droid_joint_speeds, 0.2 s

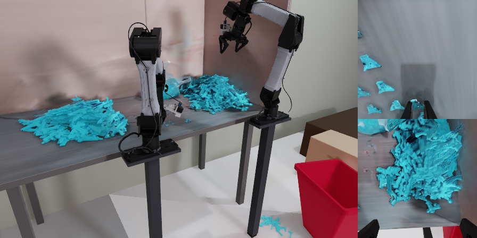R joints 15 77 97 -84 7 14, 272 -258 312, 44 -1 -90, -1 -100 0, 95. L joints -31 84 38 -43 0 75, 180 199 19, 2 -2 -100, -96 28 -2, 15. Camera -767 620 505, 80 -45 -40, -49 -87 0

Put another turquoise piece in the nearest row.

[0.00, 0.00, 0.00, 0.00, 0.00, 0.00, 0.00, 0.02, 0.00, 0.01, -0.01, 0.03, 0.03, 0.86]
